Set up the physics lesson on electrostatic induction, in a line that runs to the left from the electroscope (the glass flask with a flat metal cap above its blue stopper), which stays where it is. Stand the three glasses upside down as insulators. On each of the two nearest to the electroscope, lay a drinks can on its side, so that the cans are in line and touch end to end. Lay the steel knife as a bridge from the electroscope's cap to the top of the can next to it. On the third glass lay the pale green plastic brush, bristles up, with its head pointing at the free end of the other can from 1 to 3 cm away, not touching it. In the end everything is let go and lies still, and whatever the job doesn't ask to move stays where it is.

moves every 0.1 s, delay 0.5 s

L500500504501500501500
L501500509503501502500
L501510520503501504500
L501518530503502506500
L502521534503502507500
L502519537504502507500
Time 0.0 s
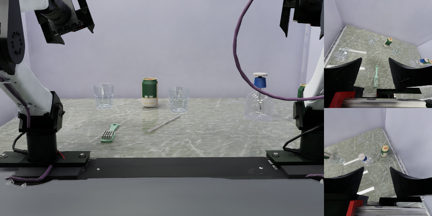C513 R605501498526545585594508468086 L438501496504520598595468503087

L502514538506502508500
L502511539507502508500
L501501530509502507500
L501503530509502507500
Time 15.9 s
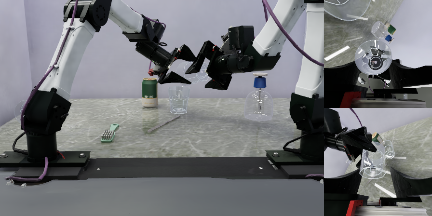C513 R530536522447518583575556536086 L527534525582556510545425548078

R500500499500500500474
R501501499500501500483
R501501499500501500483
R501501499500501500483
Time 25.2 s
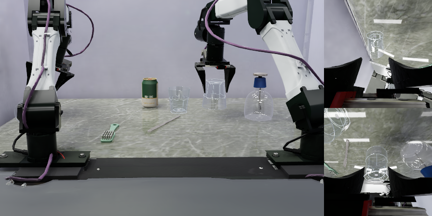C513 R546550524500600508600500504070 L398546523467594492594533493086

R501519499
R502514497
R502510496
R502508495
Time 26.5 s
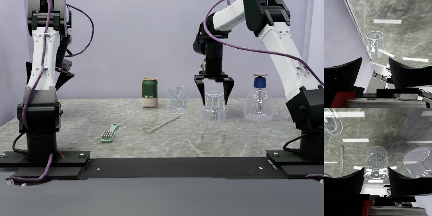C513 R546560525501600507600499504070 L398546523467594492594532493086

R499498503
R499497503
R498485505503500502500
R497472507506500503500
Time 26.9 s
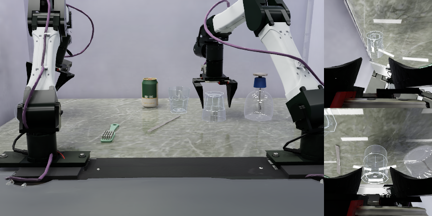C513 R547562523502600505600497504086 L398546523467594491594532493086

R497461505505500503500
R498452500504500502500
R497445495504502501500
R497443490503503501500
R489447483504508500500
R479450479506512500500
R467461477507515500460
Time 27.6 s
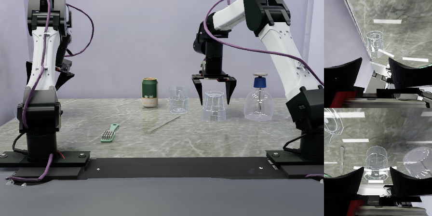C513 R546557526501600509600499504086 L398546523467594492594532493086

R460471478508517500460
R466478484507516501460
R467486488507517501486
R467490492508518501490
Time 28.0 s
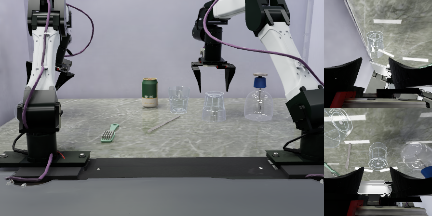C513 R543547525502599511600498499086 L398546523467594492594532493086

R468495494508518500500
R465503493508518500500
R462510492508518500500
R462515493508519500500
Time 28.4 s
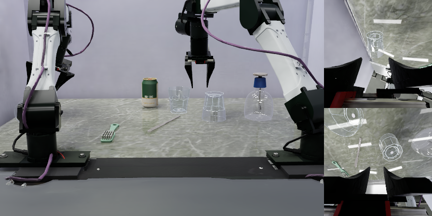C513 R530544518504599515599497489036 L398546523467594492594532493086

R464518496508518500500
R470517498508517500500
R476514500508515500500
R481510502507514501500
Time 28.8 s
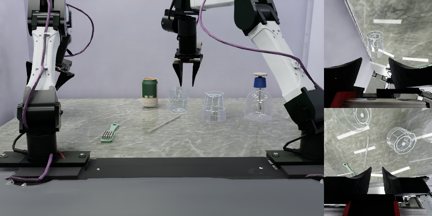C513 R520543515507598521597498475034 L398546523467594492594532493086

R485507503507511501500
R490503504506508501500
R493504504505506500500
R495504503504505499500
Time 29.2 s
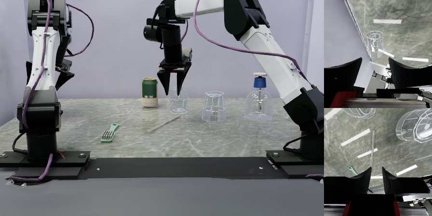C513 R510550511512596524593498463034 L398546523467594492594532493086

R496507502503505498500
R496509501502504498500
R495508501502504498500
R496506501502504499500
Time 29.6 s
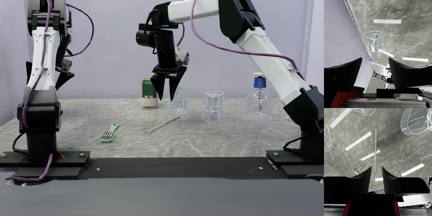C513 R506552511513595527590500456034 L398546523467594492594532493086

R497502501503503499500
R499500501503502499500
R500499502503501499500
R500499502
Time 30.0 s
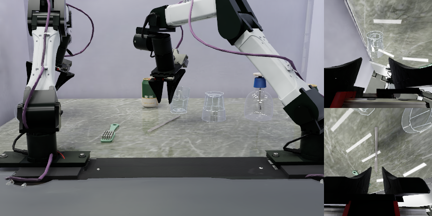C513 R505556510515595526588499453034 L398546523467594492594532493086

hold
hold
hold
hold
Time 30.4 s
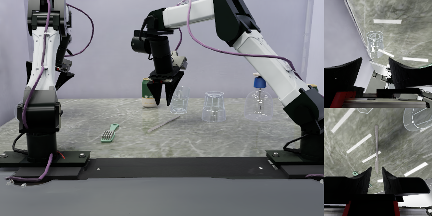C513 R504557510516595527587499451034 L398546523467594492594532493086

hold
hold
hold
R501501502500500501500
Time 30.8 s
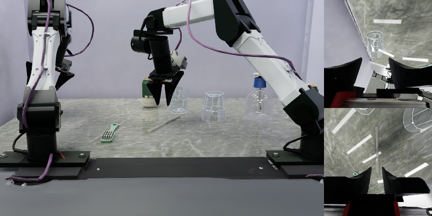C513 R504556511517594528587500451034 L398546523467594492594532493086

R501502505501500502500
R504515510
R505526515
R504522514
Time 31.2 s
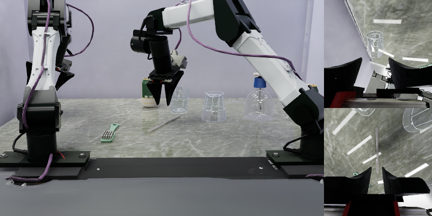C513 R504556511517594529587500451034 L398546523467594492594532493086

R504522517501500502500
R504524516
R504524512
R505526508
R503519507
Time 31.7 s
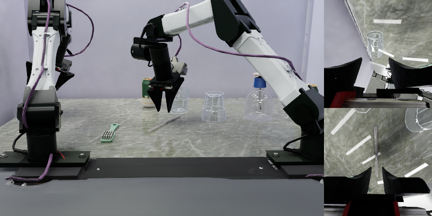C513 R505564512518594528587498450034 L398546523467594492594532493086

R502513506
R503509505
R504508504
R504506503
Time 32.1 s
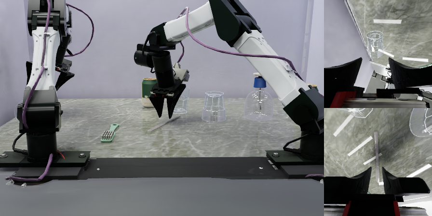C513 R506570514517594529586500449034 L398546523467594492594532493086

R504506503498498499500
R505506502497498499500
R505506502497498499500
R504505502
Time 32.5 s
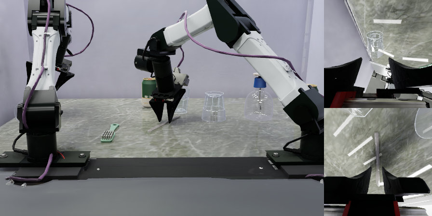C513 R505572515516594530586502449034 L398546523467594492594532493086

R503504501
R502504500498500499466 L497506500
R501503500499500499466 L495511499
R499503500499501500477 L490524497
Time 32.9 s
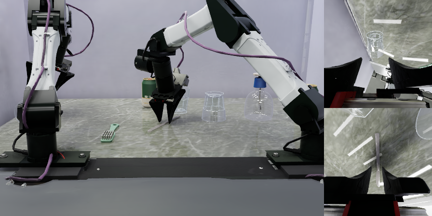C513 R506572515516594530587501450034 L398546523467594492594532493086

R497503499500500500492 L484533498
R495489501502501502492 L479536500502499501500
R493476504503501504492 L477536503504500501500
R496465500503502504492 L479529507505501501500
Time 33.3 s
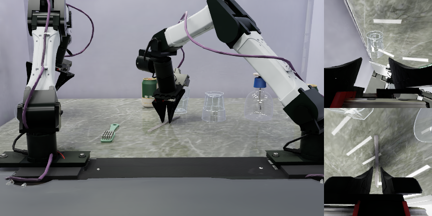C513 R507572516517594529587500451009 L398547522467594490594532492086

R498454497503503504492 L483527507504502501500
R509452484502507504492 L487517508504502501500
R517449473502511504492 L490512507503502501500
R517450473503511505492 L492509505
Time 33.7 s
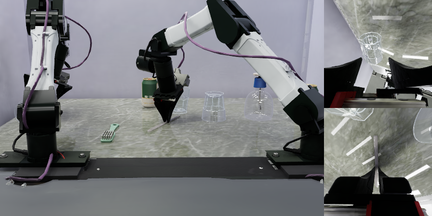C513 R507572516517594529587500451009 L395558519468594487595531494086

R519454470504512505492 L493506503
R521463469504514505492 L494505501
R523474466503514504492 L494505500
R525478468504515505492 L494505500
